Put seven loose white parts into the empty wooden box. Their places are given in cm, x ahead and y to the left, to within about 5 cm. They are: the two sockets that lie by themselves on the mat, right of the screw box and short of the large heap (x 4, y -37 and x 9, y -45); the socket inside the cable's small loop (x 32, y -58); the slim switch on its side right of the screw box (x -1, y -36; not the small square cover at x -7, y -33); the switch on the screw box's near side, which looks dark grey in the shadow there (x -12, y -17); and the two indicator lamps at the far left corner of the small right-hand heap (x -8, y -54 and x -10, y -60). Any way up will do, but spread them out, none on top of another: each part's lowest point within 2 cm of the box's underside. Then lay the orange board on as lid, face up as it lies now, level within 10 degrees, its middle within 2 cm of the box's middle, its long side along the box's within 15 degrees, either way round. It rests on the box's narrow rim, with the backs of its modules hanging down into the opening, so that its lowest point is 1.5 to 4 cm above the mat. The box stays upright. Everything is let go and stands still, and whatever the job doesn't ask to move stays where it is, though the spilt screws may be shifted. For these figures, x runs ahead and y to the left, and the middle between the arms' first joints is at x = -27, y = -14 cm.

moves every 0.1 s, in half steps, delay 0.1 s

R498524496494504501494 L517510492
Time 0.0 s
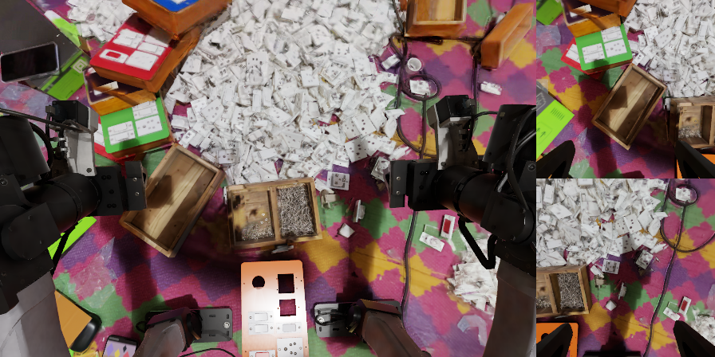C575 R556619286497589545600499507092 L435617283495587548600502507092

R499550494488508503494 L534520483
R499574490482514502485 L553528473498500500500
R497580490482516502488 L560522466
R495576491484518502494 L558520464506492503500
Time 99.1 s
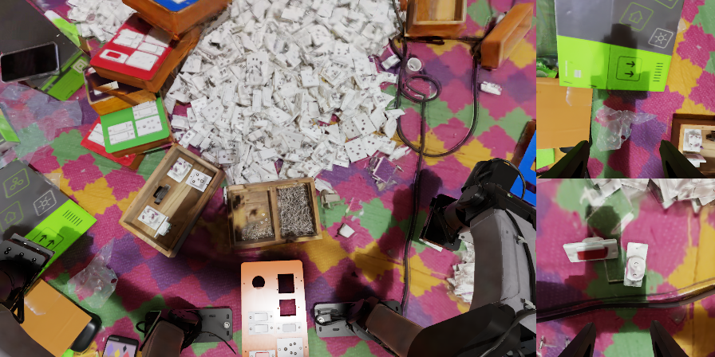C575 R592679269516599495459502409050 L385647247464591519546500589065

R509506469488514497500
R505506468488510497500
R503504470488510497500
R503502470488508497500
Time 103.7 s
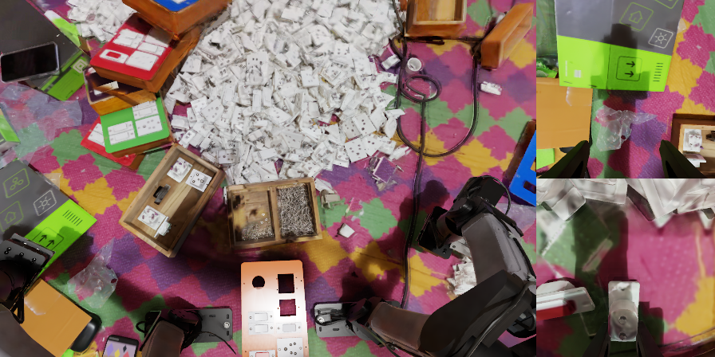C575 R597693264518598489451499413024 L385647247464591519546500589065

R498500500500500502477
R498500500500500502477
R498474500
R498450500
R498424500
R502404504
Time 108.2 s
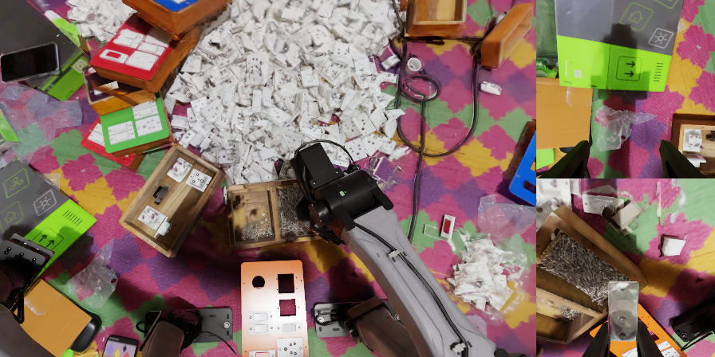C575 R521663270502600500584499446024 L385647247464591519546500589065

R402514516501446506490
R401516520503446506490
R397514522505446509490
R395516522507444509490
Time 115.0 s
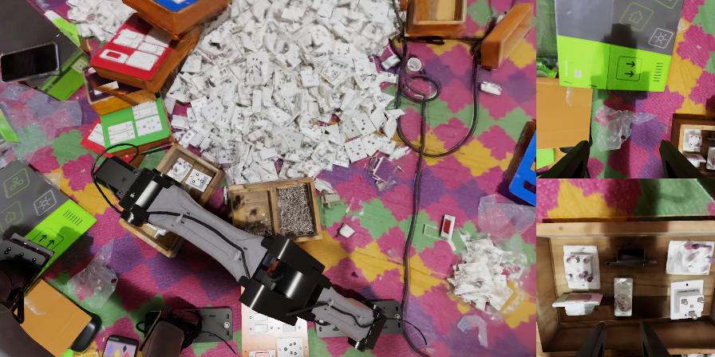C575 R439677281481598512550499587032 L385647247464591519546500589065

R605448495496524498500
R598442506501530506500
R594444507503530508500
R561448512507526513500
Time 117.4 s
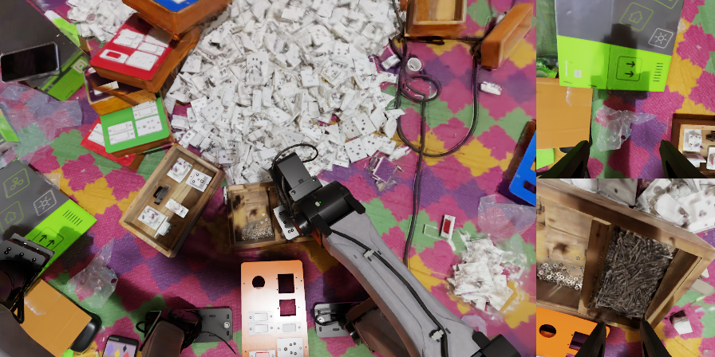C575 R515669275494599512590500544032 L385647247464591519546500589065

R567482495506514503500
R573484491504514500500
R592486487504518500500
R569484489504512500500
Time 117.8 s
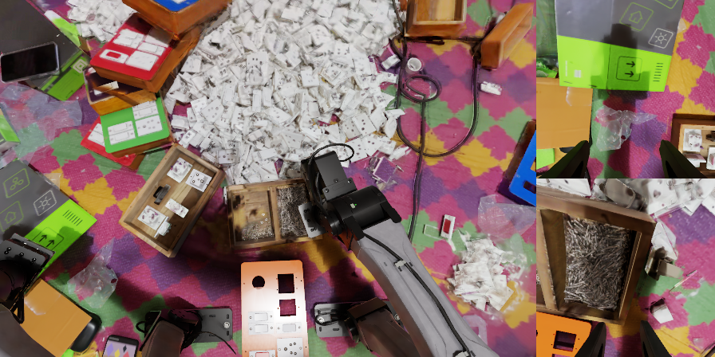C575 R527669275496599514594499534032 L385647247464591519546500589065

R568486487504510500500
R572488485502512502500
R588492483502516502500
R564488484504512502500
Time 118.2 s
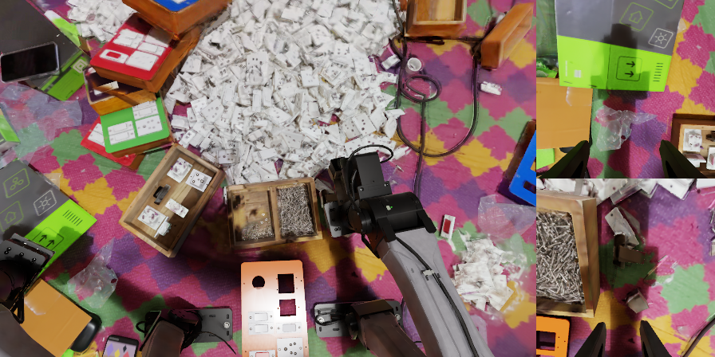C575 R539669275498599515597498524032 L385647247464591519546500589065

R558492484504508502500
R562494484504510502500
R578498484504514502500
R560494488506510503500
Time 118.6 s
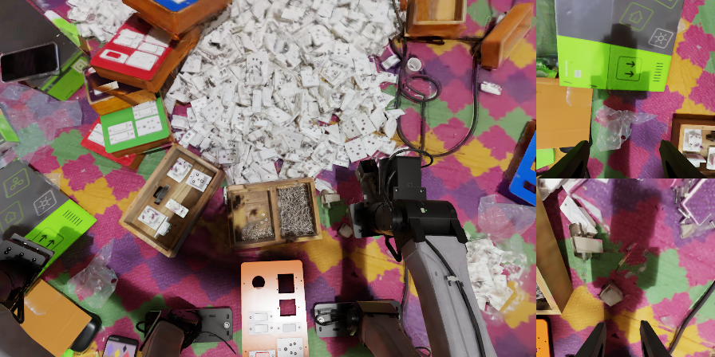C575 R552669273500599514599498514032 L385647247464591519546500589065

R555496492508508503506
R561498494508510503506
R577502496510514503500
R558500500510510501500
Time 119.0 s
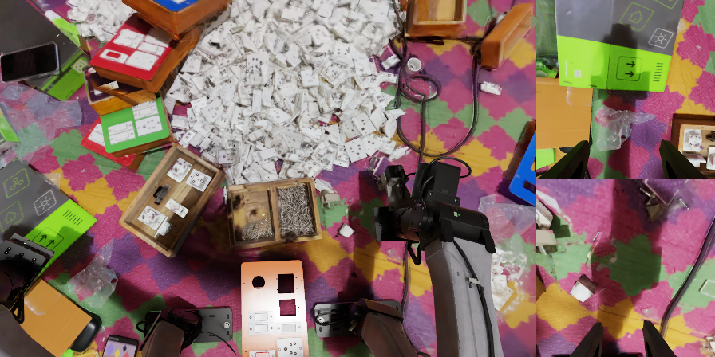C575 R563671271501599513600498505037 L385647247464591519546500589065

R556506506510508501500
R563508508510508501500
R582512508510514501500
R565506511510510499500
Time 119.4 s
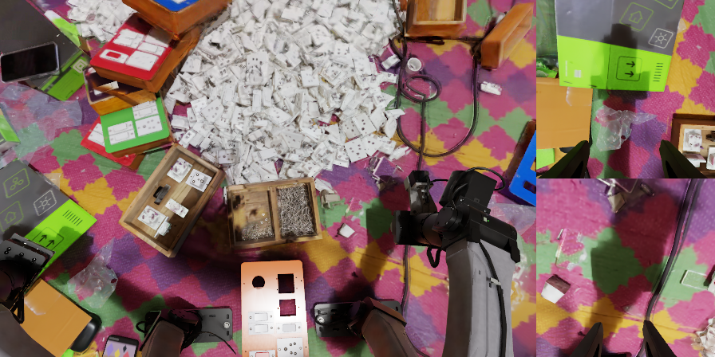C575 R573673268502599512600499496037 L385647247464591519546500589065

R567502517512510499508
R574498520514510497508
R593500517516516498500
R578490524517512494500
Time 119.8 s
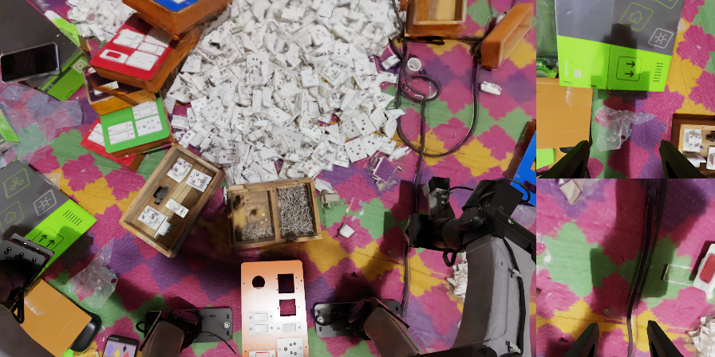C575 R583677266500600510599501487045 L385647247464591519546500589065

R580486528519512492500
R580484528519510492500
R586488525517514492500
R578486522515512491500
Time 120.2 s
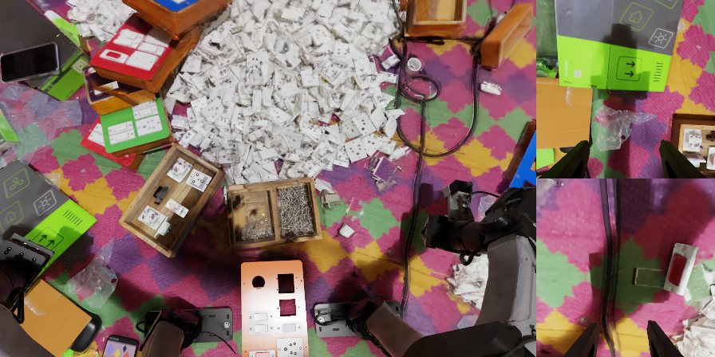C575 R593679266501599511598501479045 L385647247464591519546500589065

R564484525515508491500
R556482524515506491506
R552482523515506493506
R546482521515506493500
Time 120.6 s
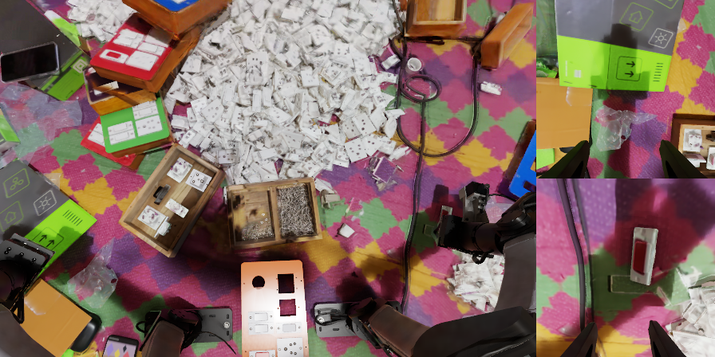C575 R600681266502599512597501474049 L385647247464591519546500589065

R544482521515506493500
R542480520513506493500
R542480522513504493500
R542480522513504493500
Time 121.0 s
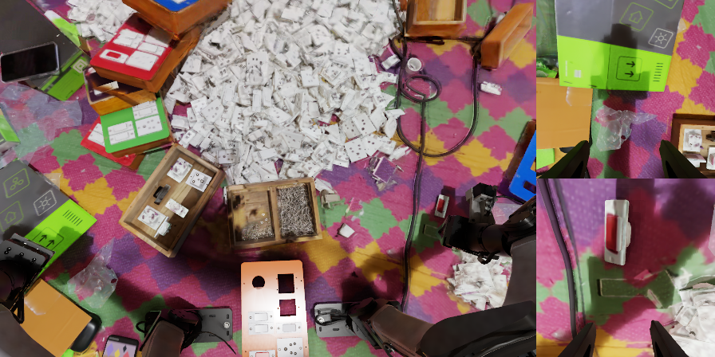C575 R604681266502599513596501472050 L385647247464591519546500589065

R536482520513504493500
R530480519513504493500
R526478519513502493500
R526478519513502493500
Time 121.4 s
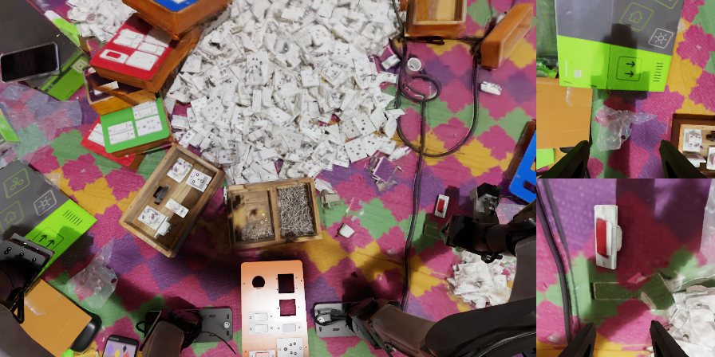C575 R606682266503599513596501471050 L385647247464591519546500589065

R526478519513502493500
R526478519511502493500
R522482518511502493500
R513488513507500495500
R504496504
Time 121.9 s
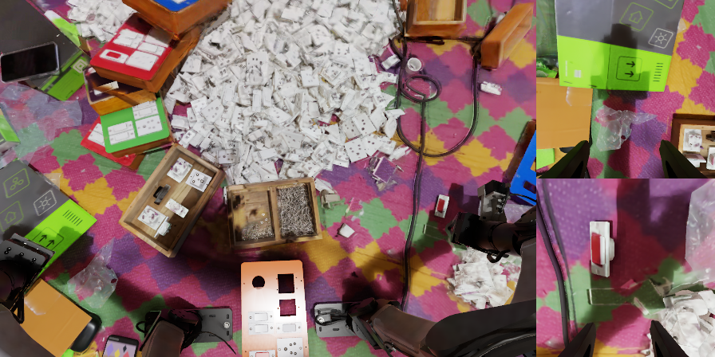C575 R608679268505598517595500470050 L385647247464591519546500589065

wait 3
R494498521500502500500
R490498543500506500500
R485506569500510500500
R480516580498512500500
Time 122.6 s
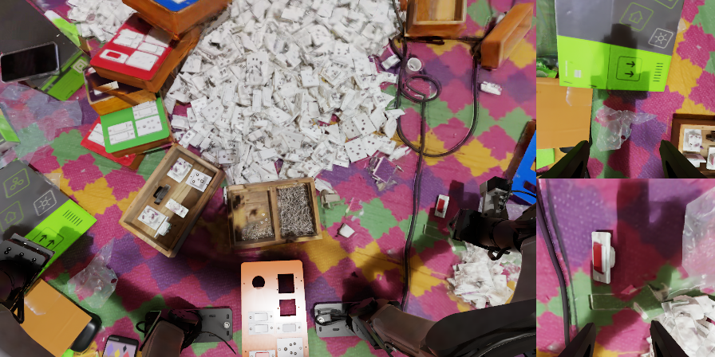C575 R609678271506598519595500470050 L385647247464591519546500589065

R484522561496514502500
R495526532496514500500
R507528515496514498500
R507532509496510498500
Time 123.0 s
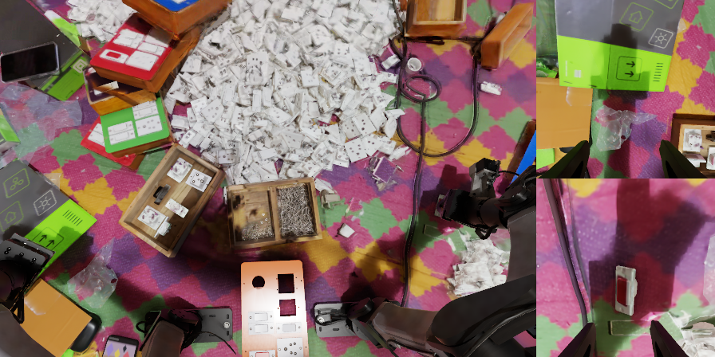C575 R606681281505598520595502468050 L385647247464591519546500589065

R503540506494508497500
R500544502492506499500
R496546500492506499500
R490540495492504501500
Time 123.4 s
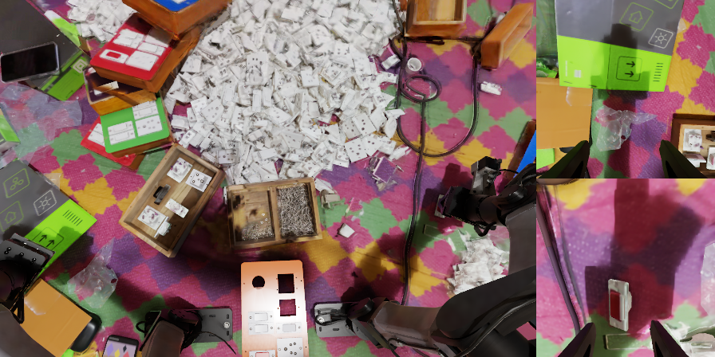C575 R608683283507597521594501466050 L385647247464591519546500589065

R487540493492504501500
R487540493492504501500
R485544492490504501500
R485546492490504503500
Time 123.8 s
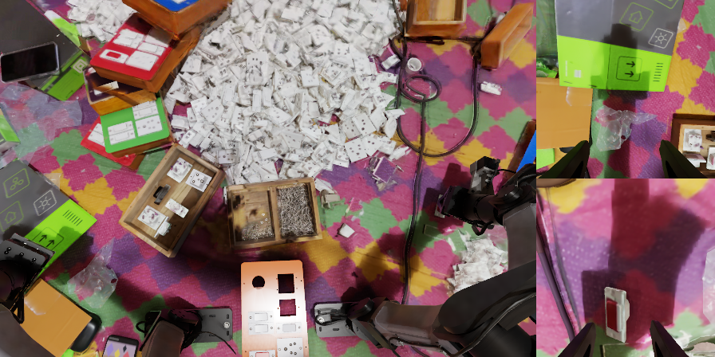C575 R609686284508597522594500466050 L385647247464591519546500589065

R485546492490504503500
R485544490490504503500
R485538488490504501500
R483532488490504501500
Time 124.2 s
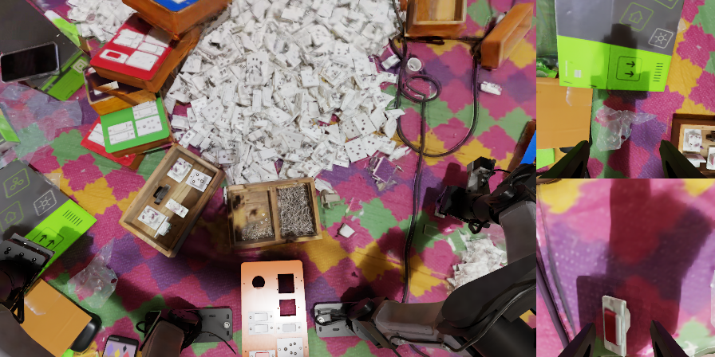C575 R609689285508597522594500466050 L385647247464591519546500589065

R483528488490504501500
R481528486490504503500
R481528486490504503500
R482528484490504503500
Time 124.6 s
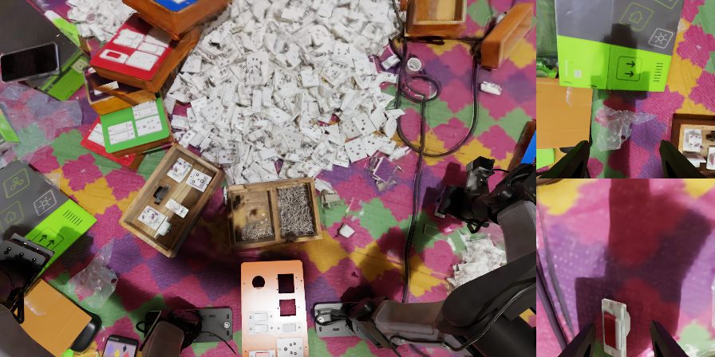C575 R609689285508597522594500466050 L385647247464591519546500589065

R483524486492502503500
R491514491494502501500
R500504496
hold
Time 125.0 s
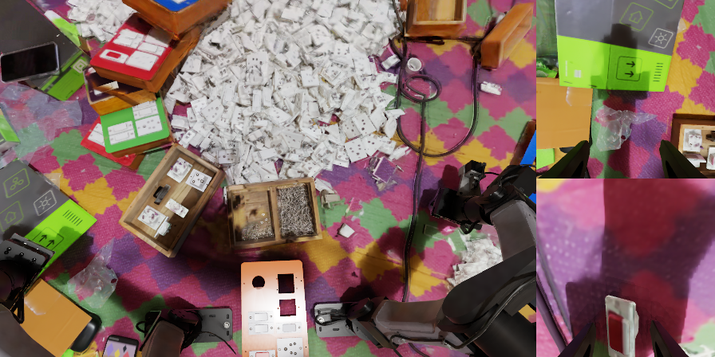C575 R607692283507598518594500465050 L385647247464591519546500589065

hold
hold
hold
R500500502500500500460
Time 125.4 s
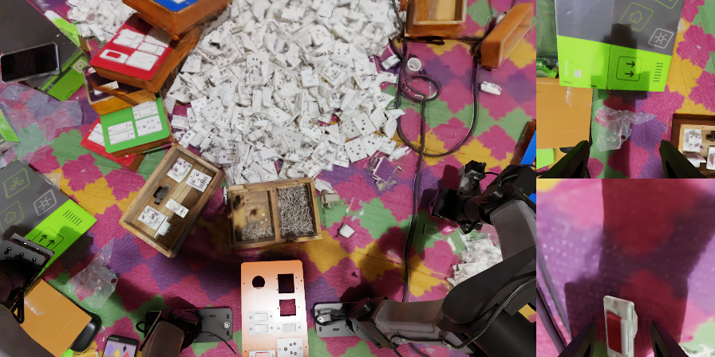C575 R607693283507598517593499464050 L385647247464591519546500589065

R500500502500500500460
R500500502500500500469
R500498502500500500476
R500498502500500500476
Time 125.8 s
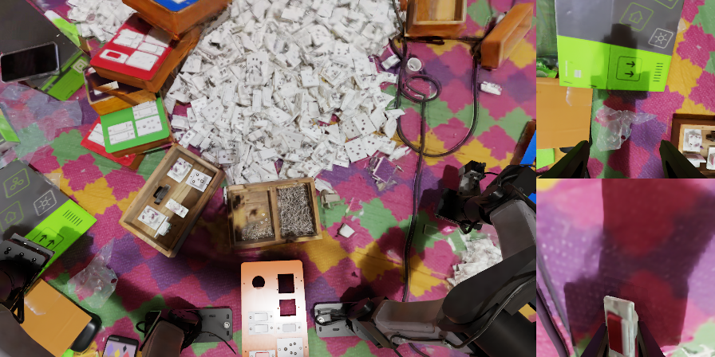C575 R607693283507598517593499464025 L385647247464591519546500589065

R500498502500500500476
R500474502
R500448502
R502424502
R502404502
R498418498
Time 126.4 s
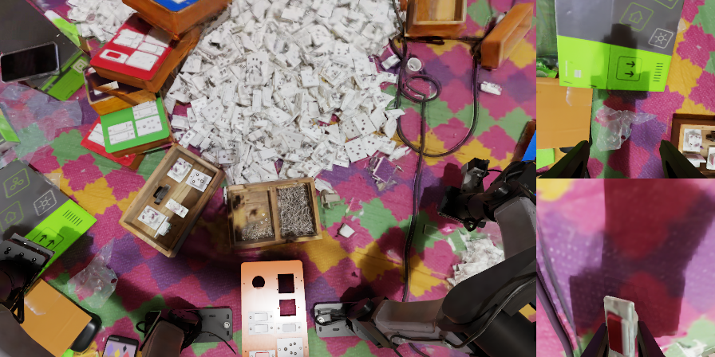C575 R608689284507598517593499464025 L385647247464591519546500589065

R495438491
R491458489
R491468491
R497466494
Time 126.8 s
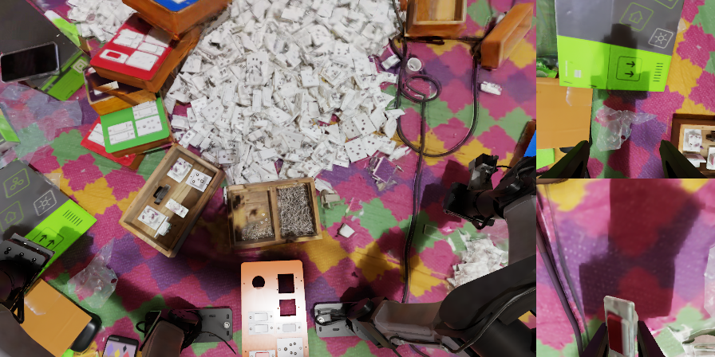C575 R608684284507598517593499464025 L385647247464591519546500589065

R498466496
R500468500
R502476502
R502488500
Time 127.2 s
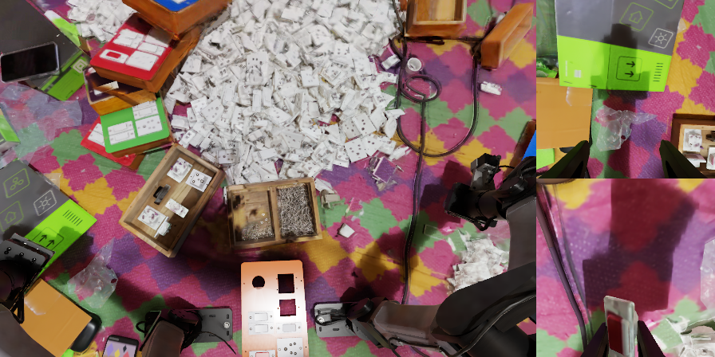C575 R607681284507598517593499464025 L385647247464591519546500589065

hold
hold
hold
hold
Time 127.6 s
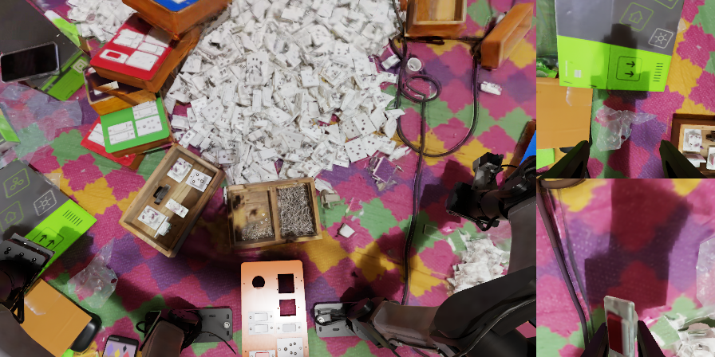C575 R607680284508598517593499464025 L385647247464591519546500589065

R478494502500494500490
R451488503500488500490
R425480502498480500490
R406482496496478502490
R401490486491478505490
R424502480489486505490
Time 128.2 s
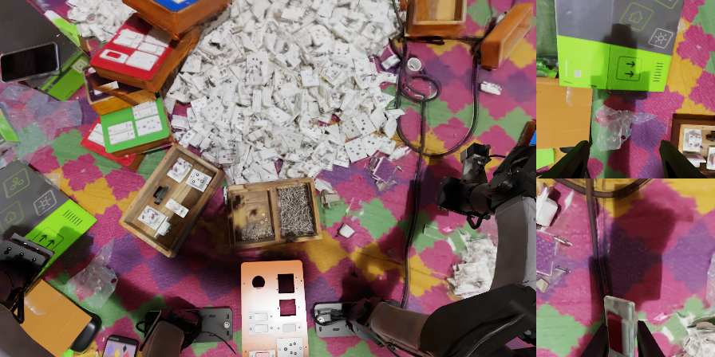C575 R597674287508597521597497475025 L385647247464591519546500589065

R426504478489486505490
R422502480490486503490
R407496483490482503490
R425498482490486503490
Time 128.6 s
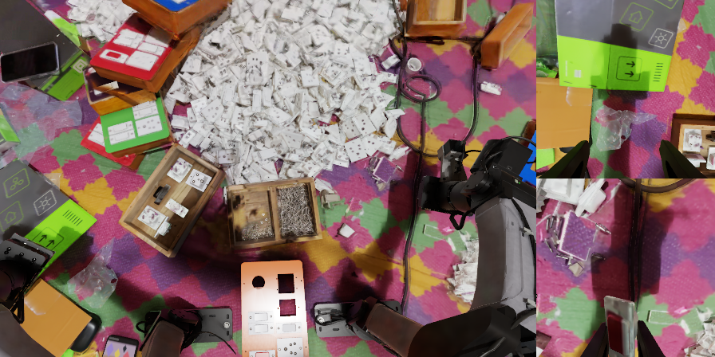C575 R585671287506598521599498485025 L385647247464591519546500589065

R430500481490486503490
R426502478488486503490
R411498481488482503490
R430500479490486503490
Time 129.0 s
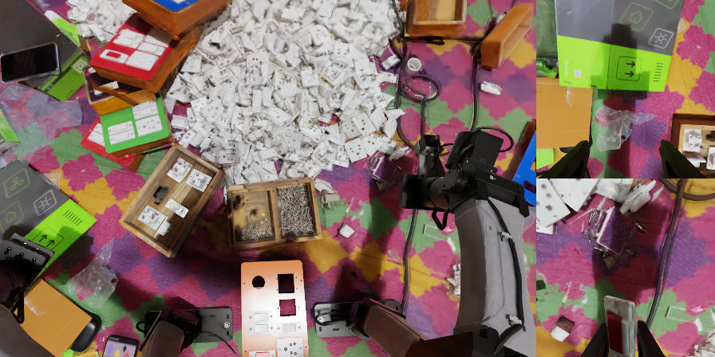C575 R573667288503598520600497495025 L385647247464591519546500589065

R434500479490488501490
R431498483492488501490
R417494486492484501490
R433494487494488501490
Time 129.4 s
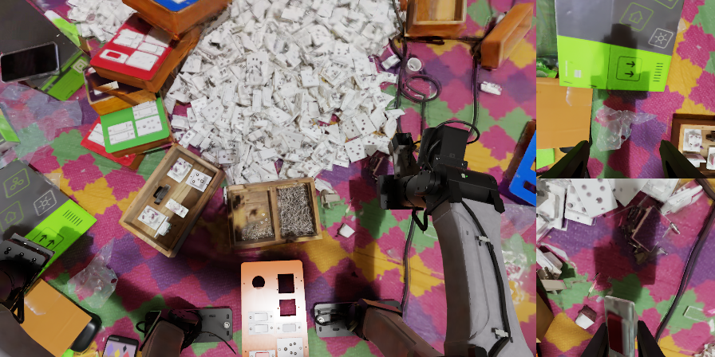C575 R561665287501598518600498506025 L385647247464591519546500589065

R437492490494490499490
R434490495496488500490
R420486500496484500490
R440490500498488500490
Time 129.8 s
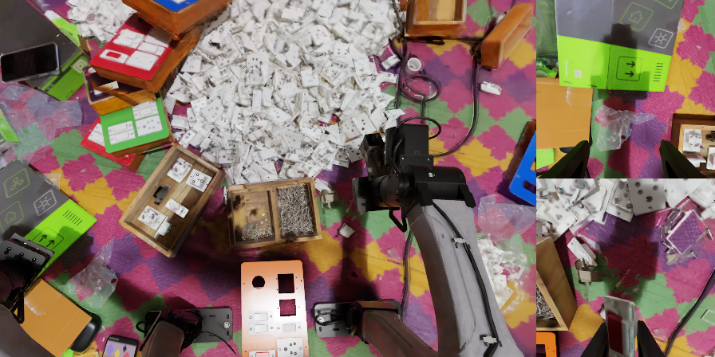C575 R548664286498599516599499516025 L385647247464591519546500589065

R440496500496490498490
R436502500496488498490
R419502502496484498490
R437508504494488497490
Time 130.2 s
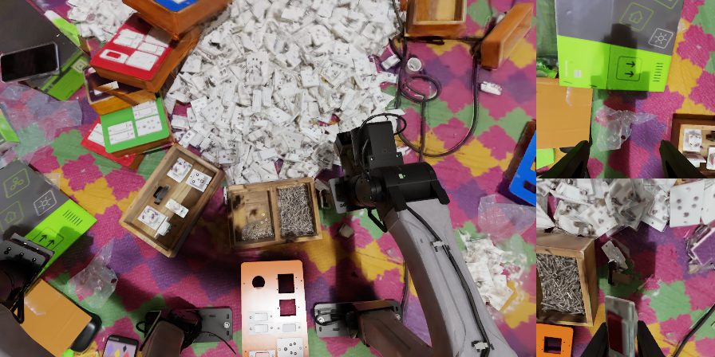C575 R536661286496598517596499526025 L385647247464591519546500589065

R439514504492490497490
R435518504492488497490
R421518504492484497490
R437516506494488495490
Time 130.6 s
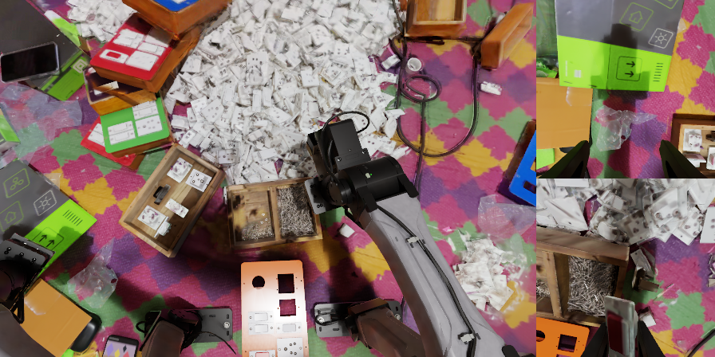C575 R524660286493598517593500536025 L385647247464591519546500589065

R437516508494488495490
R433518507496488496490
R419518508496484496490
R437520506496486496490
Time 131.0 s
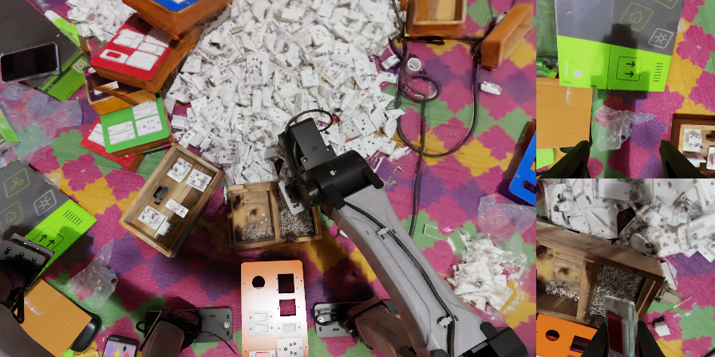C575 R512660286492598516590501545025 L385647247464591519546500589065

R437518510496488496490
R431518511496486496490
R414518511498482496490
R433522505496486496490
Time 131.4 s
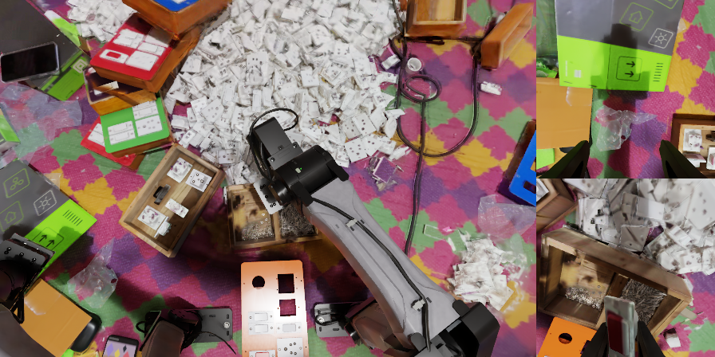C575 R500659287490598515585501553025 L385647247464591519546500589065

R437524504496486496490
R431524507496486496490
R415524509496482496490
R431526505497484494490
